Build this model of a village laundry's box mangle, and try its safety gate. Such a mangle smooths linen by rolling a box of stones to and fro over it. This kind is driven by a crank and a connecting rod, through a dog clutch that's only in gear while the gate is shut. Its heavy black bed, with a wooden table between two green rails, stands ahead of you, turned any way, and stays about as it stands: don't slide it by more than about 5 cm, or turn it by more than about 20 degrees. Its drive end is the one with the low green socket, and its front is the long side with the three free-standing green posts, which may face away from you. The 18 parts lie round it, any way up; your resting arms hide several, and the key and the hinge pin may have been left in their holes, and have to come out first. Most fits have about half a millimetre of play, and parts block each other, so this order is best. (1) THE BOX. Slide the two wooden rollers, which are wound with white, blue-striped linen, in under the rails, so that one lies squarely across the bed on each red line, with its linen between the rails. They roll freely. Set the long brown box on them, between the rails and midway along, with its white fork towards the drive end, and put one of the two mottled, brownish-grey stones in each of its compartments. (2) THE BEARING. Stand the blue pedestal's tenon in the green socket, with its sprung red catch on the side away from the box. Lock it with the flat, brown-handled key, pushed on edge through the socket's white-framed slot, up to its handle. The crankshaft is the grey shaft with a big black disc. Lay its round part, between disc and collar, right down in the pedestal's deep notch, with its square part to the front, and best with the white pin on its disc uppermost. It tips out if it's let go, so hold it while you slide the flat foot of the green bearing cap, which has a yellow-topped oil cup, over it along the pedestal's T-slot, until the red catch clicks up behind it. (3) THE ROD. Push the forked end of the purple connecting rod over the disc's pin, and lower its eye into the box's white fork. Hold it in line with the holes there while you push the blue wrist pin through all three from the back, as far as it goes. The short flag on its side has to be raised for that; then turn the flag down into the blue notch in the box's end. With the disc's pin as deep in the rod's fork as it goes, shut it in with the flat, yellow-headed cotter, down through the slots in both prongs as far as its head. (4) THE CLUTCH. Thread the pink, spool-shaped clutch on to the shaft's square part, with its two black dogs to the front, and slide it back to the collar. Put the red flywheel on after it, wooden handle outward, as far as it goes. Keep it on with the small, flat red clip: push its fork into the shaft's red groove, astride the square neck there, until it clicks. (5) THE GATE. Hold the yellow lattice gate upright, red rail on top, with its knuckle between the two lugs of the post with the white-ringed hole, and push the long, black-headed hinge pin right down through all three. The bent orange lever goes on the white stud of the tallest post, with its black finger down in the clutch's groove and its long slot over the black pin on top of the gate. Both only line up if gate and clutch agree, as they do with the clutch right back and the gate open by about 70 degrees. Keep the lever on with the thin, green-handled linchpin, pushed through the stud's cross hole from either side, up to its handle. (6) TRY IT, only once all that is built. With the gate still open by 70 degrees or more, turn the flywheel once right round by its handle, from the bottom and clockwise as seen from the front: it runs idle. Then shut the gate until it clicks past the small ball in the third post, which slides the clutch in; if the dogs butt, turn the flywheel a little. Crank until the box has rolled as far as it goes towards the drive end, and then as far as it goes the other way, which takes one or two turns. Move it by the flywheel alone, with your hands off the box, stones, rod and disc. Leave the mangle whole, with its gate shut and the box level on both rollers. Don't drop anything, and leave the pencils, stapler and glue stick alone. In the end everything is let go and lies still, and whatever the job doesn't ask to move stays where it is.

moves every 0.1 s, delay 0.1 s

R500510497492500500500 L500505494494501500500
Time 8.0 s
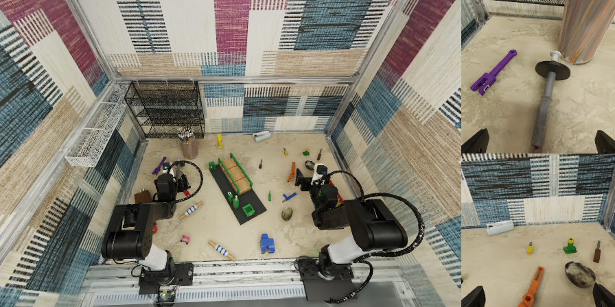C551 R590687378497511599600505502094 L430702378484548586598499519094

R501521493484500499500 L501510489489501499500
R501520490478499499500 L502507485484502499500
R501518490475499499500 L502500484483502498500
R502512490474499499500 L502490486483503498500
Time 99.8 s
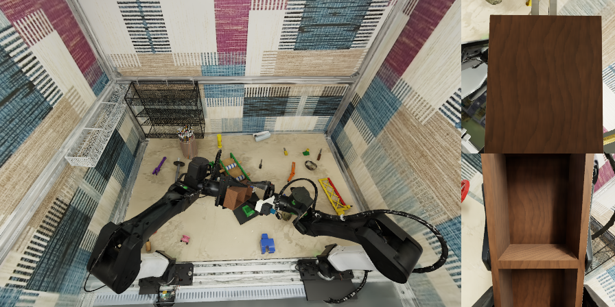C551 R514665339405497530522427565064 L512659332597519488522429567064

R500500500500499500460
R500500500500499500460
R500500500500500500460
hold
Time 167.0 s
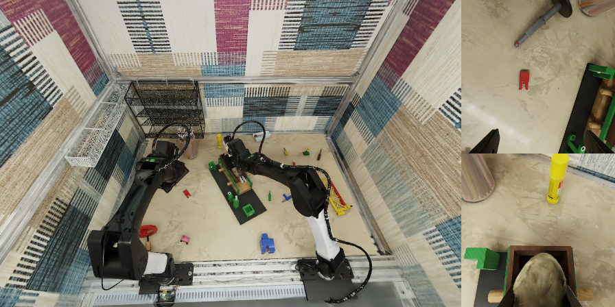C551 R498696403464569563587501549039 L445677360504592539566468568075

R500500499500499500506
hold
hold
R502501498
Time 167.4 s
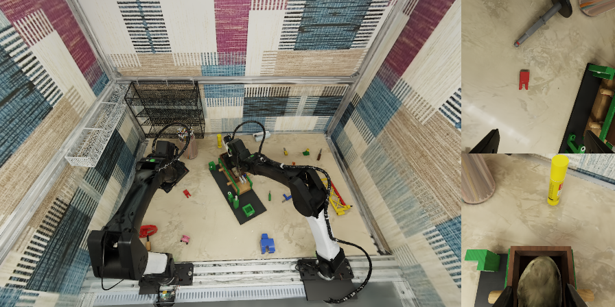C551 R497696403463568563587501549046 L445677360504592539566468568075

R501501498
R505497494499500499500
R508492490
R509486486
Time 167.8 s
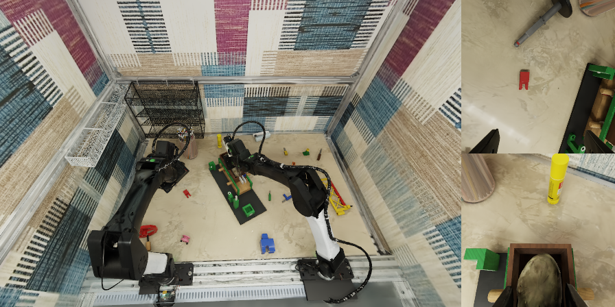C551 R498696402464569563587501549046 L445677360504592539566468568075

R510479484
R506480488
R503484492
R502490496
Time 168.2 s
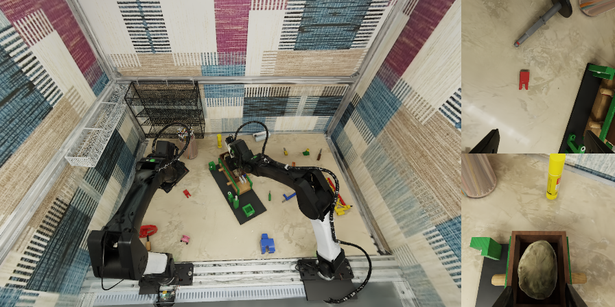C551 R500692399463569563587501550046 L445677360504592539566468568075

R502496496
R502496497
R502496497
R502495497
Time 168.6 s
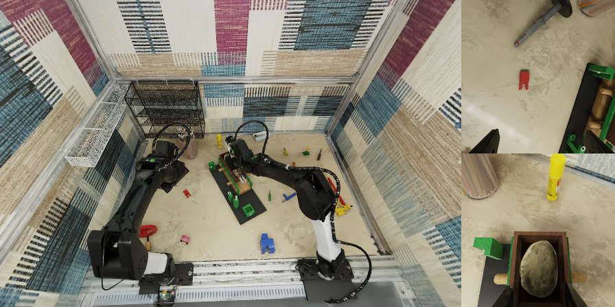C551 R500692399464569562587501550046 L445677360504592539566468568075

R501494498
R501495499
R501497500
hold
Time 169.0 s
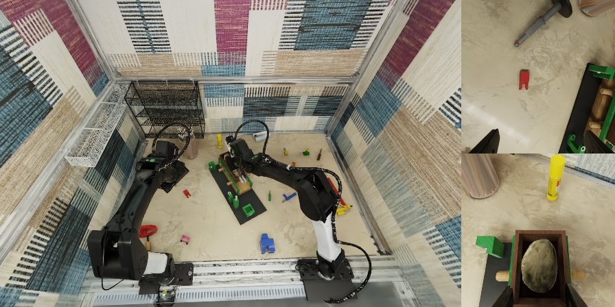C551 R500691398464569563587501550046 L445677360504592539566468568075

hold
hold
R500502486496503500524
R501503471493506501524
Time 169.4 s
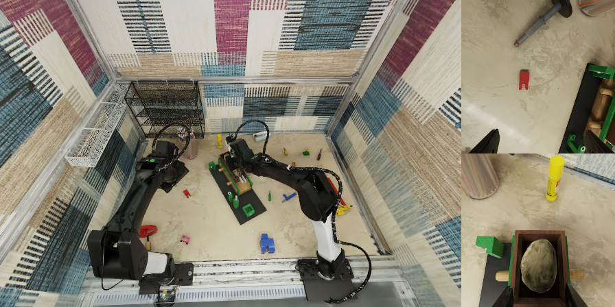C551 R501691398464569563587501549056 L445677360504592539566468568075

R500502471493505501513
R500499466493505501500
R502498466493505501500
R505501460492506500500
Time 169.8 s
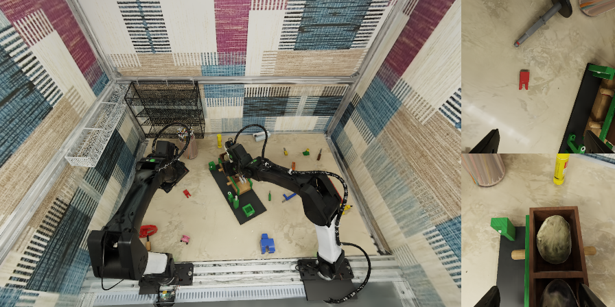C551 R500691387466573559589505546069 L445677360504592539566468568075

R505502456492505500500
R506502456493506500500
R508503457493506500500
R511504458493506499500
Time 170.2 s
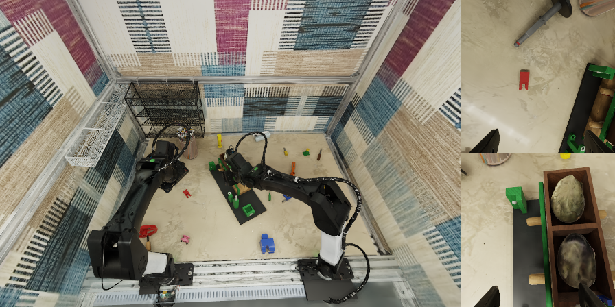C551 R501690371468577554590508542069 L445677360504592539566468568075

R512504458493506499500
R514505459493507498500
R515506459493507498500
R516508459493508497500
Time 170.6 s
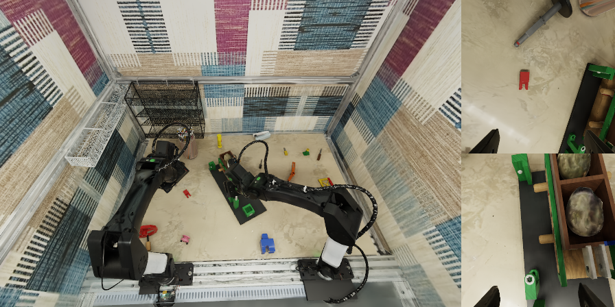C551 R503690357470581551592510538069 L445677360504592539566468568075

R518509459493508496500
R518510459494508496500
R520511459494508495500
R520511460494509495500
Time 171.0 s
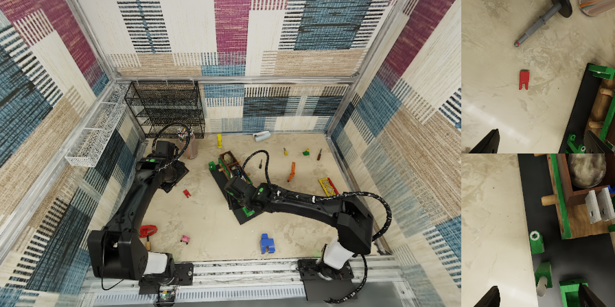C551 R507692343474584547594511533069 L445677360504592539566468568075

R521512461495509495500
R523512461495510494500
R524513461496510494500
R526511462497511493500
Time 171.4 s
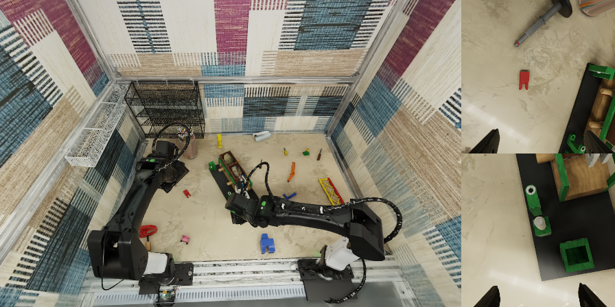C551 R512694329478587544596510528069 L445677360504592539566468568075

R528511463498511493500
R530510465499511492500
R534509467501512492500
R536508469502512492500
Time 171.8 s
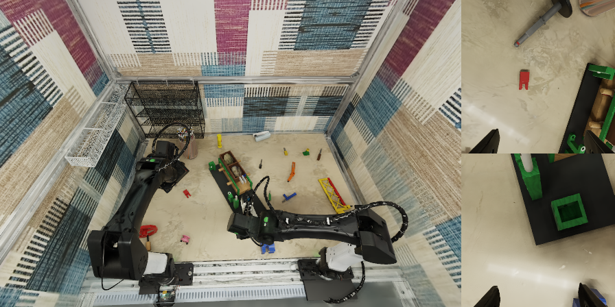C551 R517696315484589543597507521069 L445677360504592539566468568075

R538507471503512492500
R540506474507513493500
R542506475510513494500
R541505479511513495500
